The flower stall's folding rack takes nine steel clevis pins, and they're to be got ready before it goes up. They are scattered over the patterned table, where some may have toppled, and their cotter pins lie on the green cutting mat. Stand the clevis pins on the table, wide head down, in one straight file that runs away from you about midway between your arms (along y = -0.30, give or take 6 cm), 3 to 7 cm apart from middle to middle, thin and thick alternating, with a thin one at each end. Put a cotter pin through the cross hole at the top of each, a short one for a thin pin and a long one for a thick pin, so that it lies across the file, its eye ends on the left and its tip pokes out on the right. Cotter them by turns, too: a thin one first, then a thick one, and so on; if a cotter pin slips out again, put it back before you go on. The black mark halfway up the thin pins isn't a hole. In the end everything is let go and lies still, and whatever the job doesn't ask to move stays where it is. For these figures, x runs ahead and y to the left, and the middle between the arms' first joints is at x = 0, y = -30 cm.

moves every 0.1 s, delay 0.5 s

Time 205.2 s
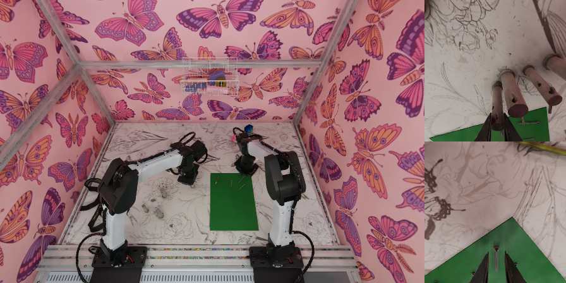C551 R538716372500600499578499437018 L472706357503600503536496593014

hold
hold
hold
R500503501 L499503500500500501490
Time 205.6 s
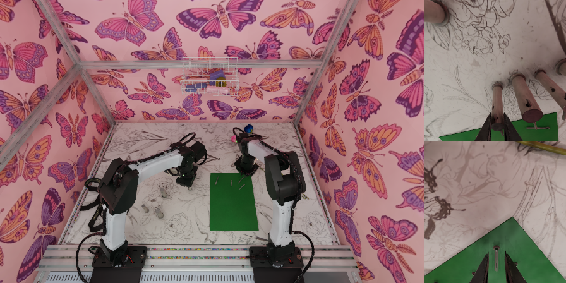C551 R538716372500600499578499437018 L470706354499600500536500593014

R501507501 L499507499499500501490
R501508501 L499507499
R501510500 L499506499
R501510499 L499506500499500501514
R501510498 L500505500499499501513
R501510497 L500505500499500501512
R502510496 L500505500
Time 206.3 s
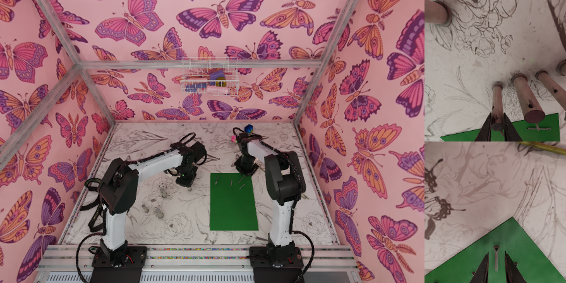C551 R538716372500600499578500437018 L470706354499600499536501593014

R502509495 L500504500
R502506496 L500502501
R501503498 L502486503504500497500
L503470504508500494500
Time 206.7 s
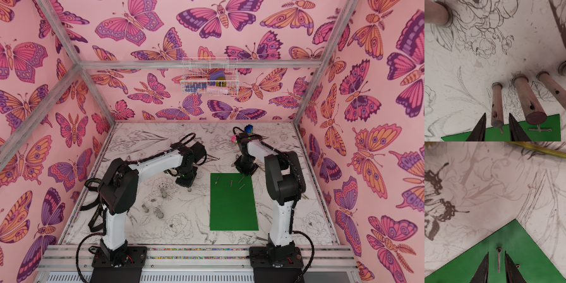C551 R537716373500600501578501437018 L470706354499600499536501593026

L505458505510500491500
L503445505513503489500
L500439503514507489500
L497450501511507492500
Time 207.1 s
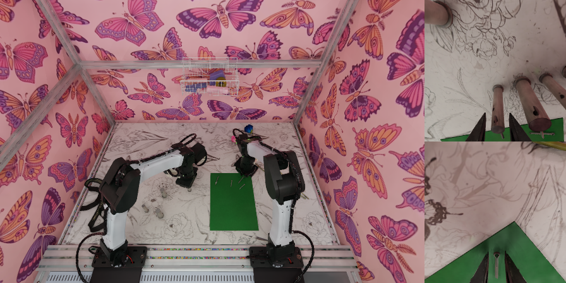C551 R538718372500600499578499437018 L469708354498600498536503593026

R500502499 L492461499507513496509
R500503499 L488471497504519500509
R500505499 L486475497503525502505
R500506500 L485473496504528502500
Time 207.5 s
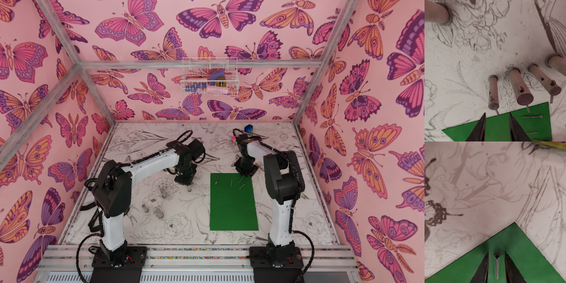C551 R538718372500600499578499437018 L470697355506600507537492592026

R500504501 L485472496505529501500
R500503501 L485473496505530501500
R500503501 L485476496505530501500
R500503501 L485480495504530501500
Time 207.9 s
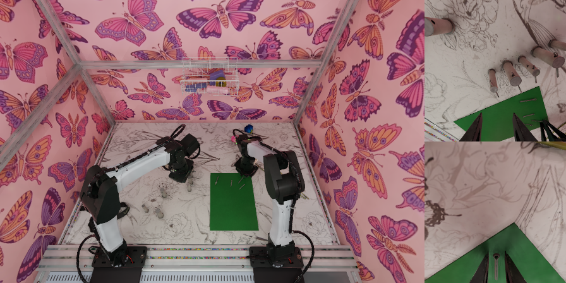C551 R538719371500600499578499437018 L467691354507600507550490586034

R500503501 L485483495503530501500
R500503501 L483486494503530501500
R500503501 L483489493503531502500
R500503501 L482490492502531502500
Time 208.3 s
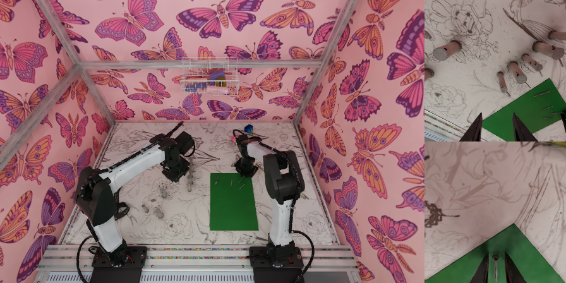C551 R538719371500600499578499437018 L462687353505600506571492570034

R500503501 L483490493502531502500
R500503501 L483490493502531502500
R500503501 L483490493502531501500
R500503501 L483490493502531501500
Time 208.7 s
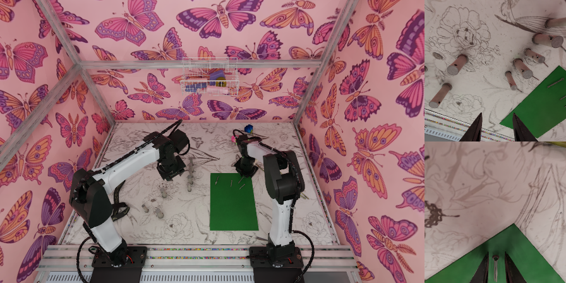C551 R538719371500600499578499437018 L457685352505600504587494548034

R500503501 L483491494503530501500
R500503501 L483492494503530501500
R500503501 L483494494502531501500
R500503501 L483496494502531501500
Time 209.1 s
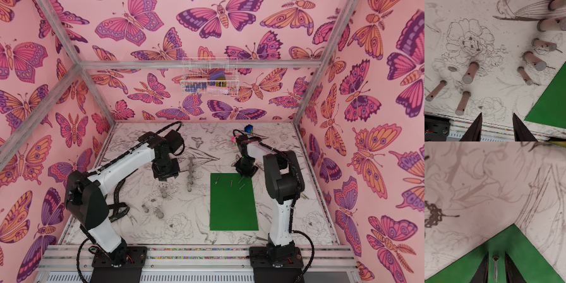C551 R538719371500600499578499437018 L452685350502600501598497522034

R500503501 L483505495502531501500
R500503501 L483513495502530501500
R500503501 L489518499504522499500
R500503501 L496518505506515498500
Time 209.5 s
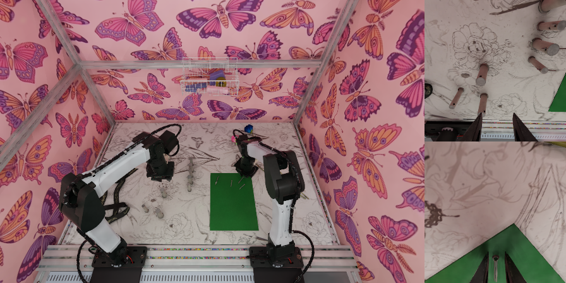C551 R538719371500600499578499437018 L447685348501600499600499495034

R500503501 L502514509508509497500
R500503501 L504509512509505497500
R500503501 L504506512508503497500
R500503501 L503505511508502498500
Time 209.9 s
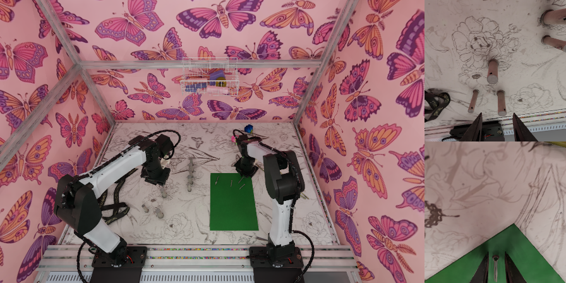C551 R538719371500600499578499437018 L441691344498600493595500469034

R500503501 L502504510507501498500
R500503501 L502505508506501499500
R500503501 L502505508506501499500
R500503501 L501506508506501499500
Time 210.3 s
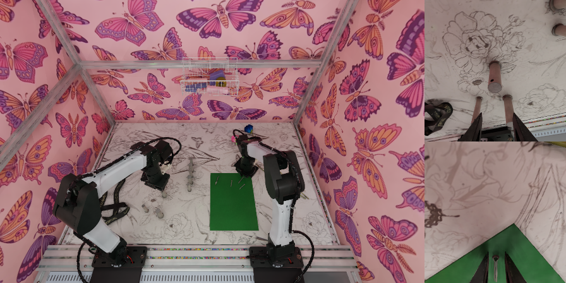C551 R538719371500600499578499437018 L440696344498600494593499463034

R500503501 L501504507505501499500
R500503501 L502501508505501499500
R500503501 L502498508505501499500
R500503501 L501498507505501499500
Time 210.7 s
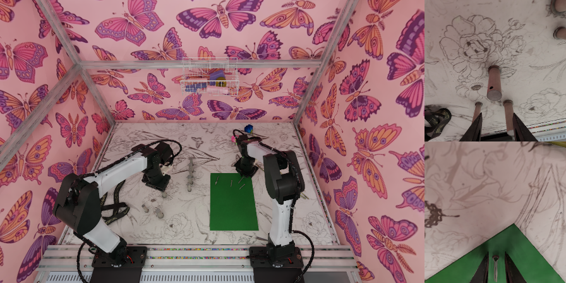C551 R538719371500600499578499437018 L441699344499600495593499463034

R500503501 L501498507505501499500
R500503501 L501498507504500499500
R500503501 L501497506504500499500
R500503501 L500497504503500500500
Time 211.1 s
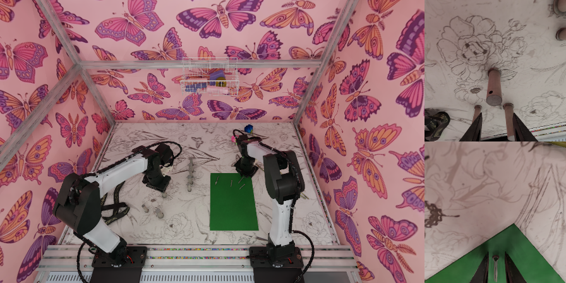C551 R538719371500600499578499437018 L441700344499600496593499462034

R500503501 L500497503
R500503501 L500497501
R500503501 L500497500
R500503501 L500498500
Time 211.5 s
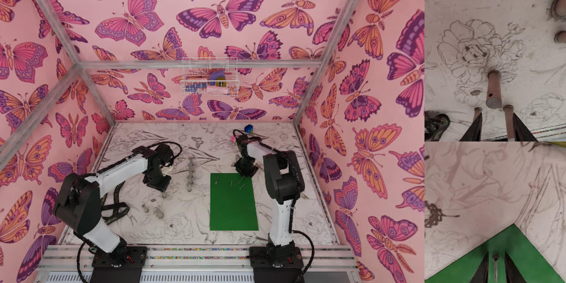C551 R538719371500600499578499437018 L441701345500600497592499462034

R500503501
R500503501
R500503501
R500503501
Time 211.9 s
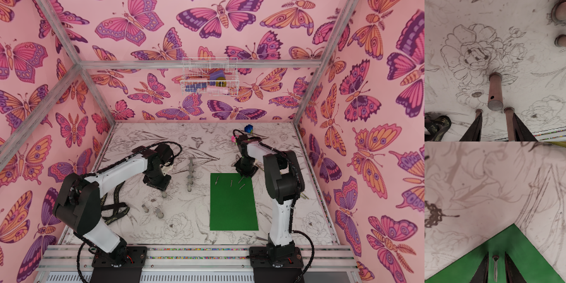C551 R538719371500600499578499437018 L441700346500600499592500462034

R500504501 L499509500500496500500
R500504501 L499517502500492500500
R500504501 L499521502500492500500
R500504501 L500521504500494499500
R500504501 L500516504500495500500
R500504501 L500512504500496500500
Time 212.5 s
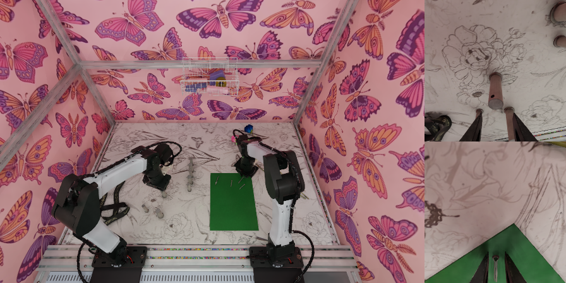C551 R538719371500600499578499437018 L441700346500600500592500462034

R500504501 L501509503499497500500
R500504501 L500508501498497501500
R500504501 L499508500498498501500
R500504501 L499508499497498501500
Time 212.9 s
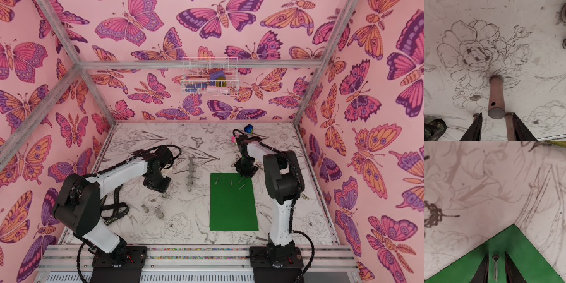C551 R538719371500600499578499437018 L440705346500600500594500466034

R500504501 L499507500498498501500
R500504501 L499504500
R500504501500500500482 L500502500499499500466
R500504501500500500482 L500500500500500500466
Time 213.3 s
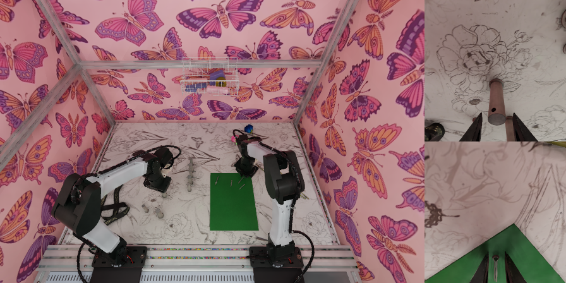C551 R538719371500600499578499437018 L441705346501600501594500467034

R500505500500500500494 L500500499500500500481
R500504499500500500495 L500500499500500500481
R500504499500500500495 L500500499500500500481
R500504499500500500495
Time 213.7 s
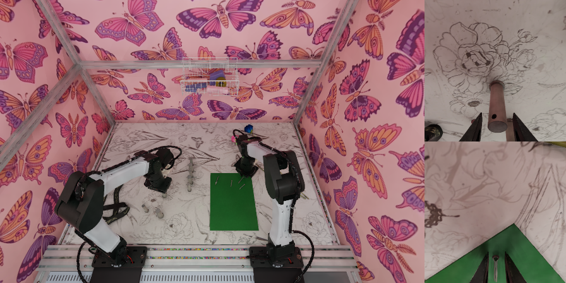C551 R538719372500600499578499437007 L441707346500600500595500468019

R497483499500499502495 L501482499
R494462498500497503495 L501464499
R485451497502492509495 L510449501504499496490
R475441498505487514495 L519439503509498492490
R469437497508483518495 L524436501511498489490
R465435496509481520495 L529436498512498487490
R464436496510481520495 L534444499512497485490
R461437496511480521495 L536452499513496483490
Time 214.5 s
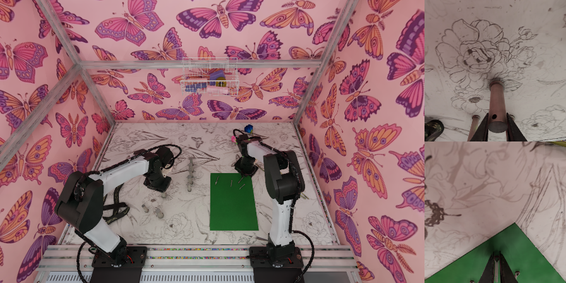C551 R537717371498600497579500438006 L441702347499600499595500469020

R460437494513480521495 L539463500514496482490
R460436494514480521495 L541470504516496480490
R460437494515480521495 L544475508518495479490
R460439495517480522495 L545480509519495478490
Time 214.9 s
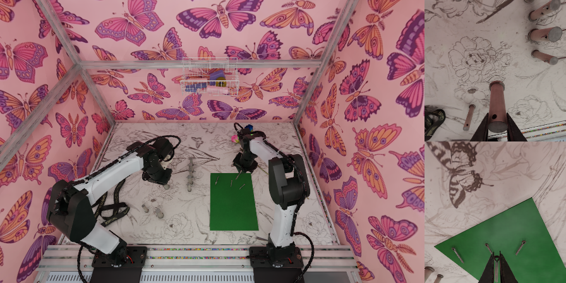C551 R530705371482598501585516450006 L447687348508599510596495471020

R460443495518480522495 L546480512519495477490
R459446496519481522495 L547478515521495476490
R459450495520481522495 L548473518522495475490
R459455494521482522495 L549470518523495474490
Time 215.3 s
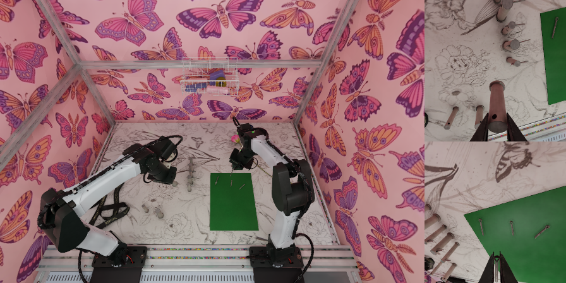C551 R520694370465593505587535466006 L457682346519596520596486474020

R460456493522482522495 L550468519523495473490
R460454495523483522495 L551467519524495472490
R461452497524484522495 L546474520522496474490
R463452498524486521495 L540479519521496476490
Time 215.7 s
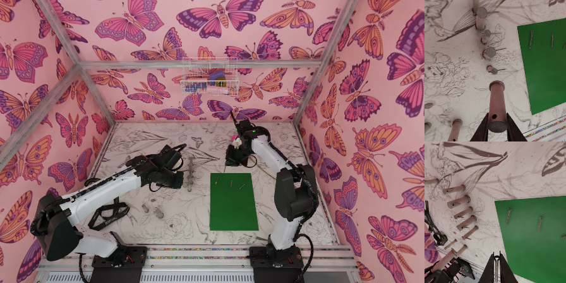C551 R511685370448585509584553485006 L467684345531590530594475476020

R469455498522488518495 L533479519518497479490
R472460496519490516495 L527474518516498483490
R475464495517492513495 L524468517513499485490
R477468493514493511495 L520467515512500487490
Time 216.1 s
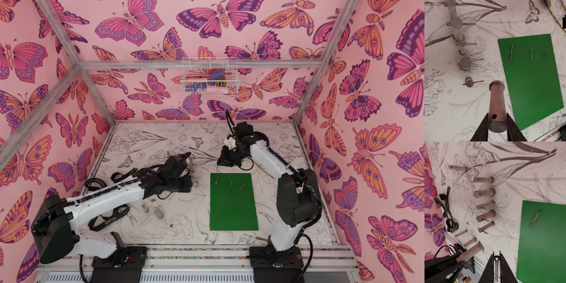C551 R501682369434574512575566504006 L477687345543581541590465476020

R480469493513495510495 L518470512510500489490
R482468494511496510495 L516473511509500491490
R484468494511496509495 L515474510509501491490
R484468495511496509495 L514475509508501492490
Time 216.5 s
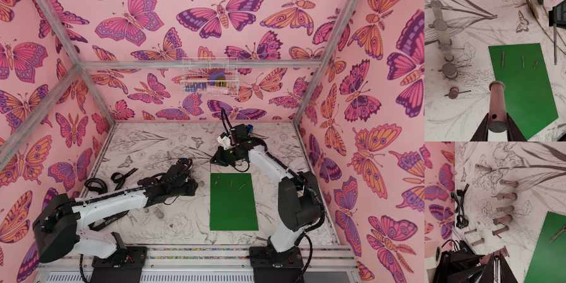C551 R494679368425565515567573517006 L481689347548574548588459476020

R484469494510496509495 L512478508507501493490
R487469494509497508495 L509481506506501495490
R490468496509497508495 L506484505505501496490
R492467497509498507495 L504487504503500497490
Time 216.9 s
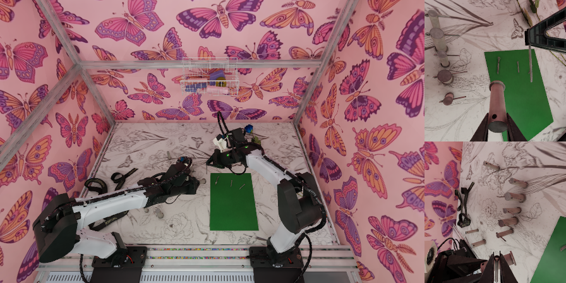C551 R490680367423562515564574522006 L482688348550571550587457475020

R493467497508498507495 L502490502
R493468497507497506495 L501494501
R493468496507497506495 L500497500
R494471497507497506495 L499499499
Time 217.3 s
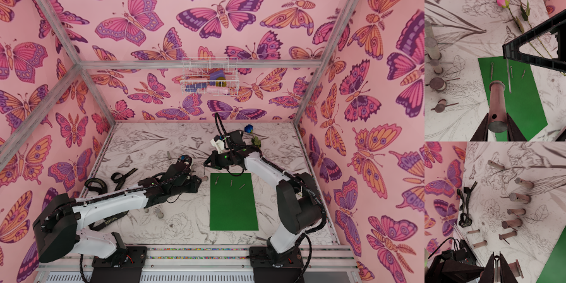C551 R488680366422560516562574524006 L485685349553566553584454473020

R495477499505498504495
R497487501503499503495
R498494503
R499498502 L499502499
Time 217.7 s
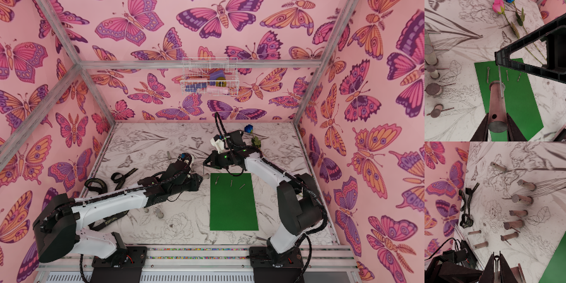C551 R488678365421558517561575526006 L486683350554565554584453472020

R499499502 L499502499
L499502499
R500502501 L499502499
R500502501 L499502499
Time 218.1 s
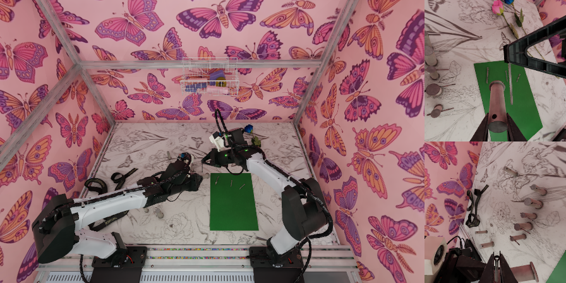C551 R487672365418554518557576531006 L486682350555564554583452472020

R500503501 L499502499
R500503501 L499502499
R500503501 L499502499
R500503501 L499502499
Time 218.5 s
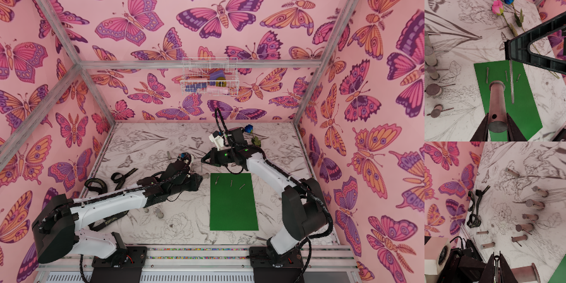C551 R486672365418554518557576531006 L486682350555564554583452472020

R500503501 L499502499
R496507500
R492510499501500499495
R490513498
R492514498
R497516497500502497495
R501519495499502497495
R503518495498502497495
R504515497498502497495
R504511499499502497495
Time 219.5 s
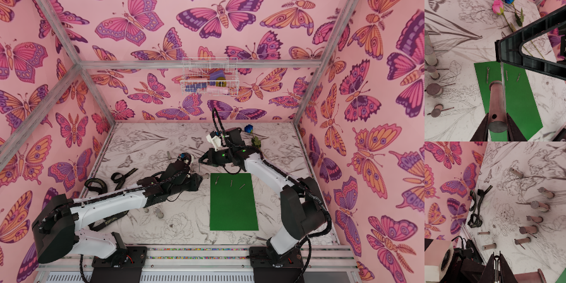C551 R483671365416552518555576534006 L485682350554564554584453472020

R504511499499502497495
R504510498499502498495
R503510498499502498495
R503509498
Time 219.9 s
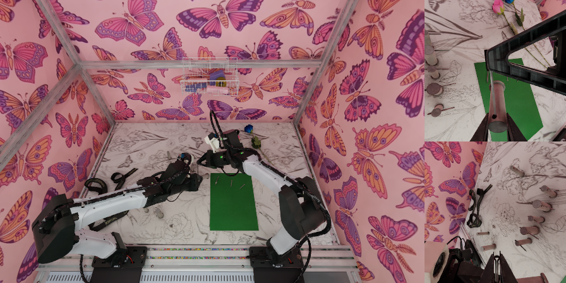C551 R482673364417553518555576534006 L485682350554564554584453472020

R502505498
R501502498
R501501496
R501500494
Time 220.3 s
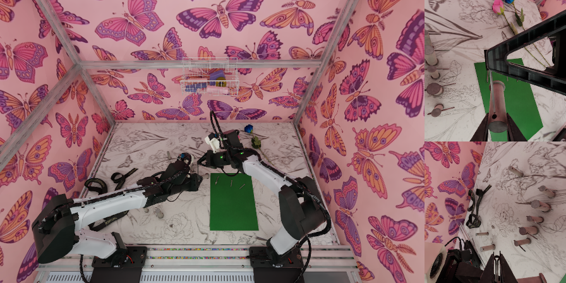C551 R482675364418554518556576533006 L485682350554564554584453472020

R502499494
R502497494
R502496495
R502496495 L500499502
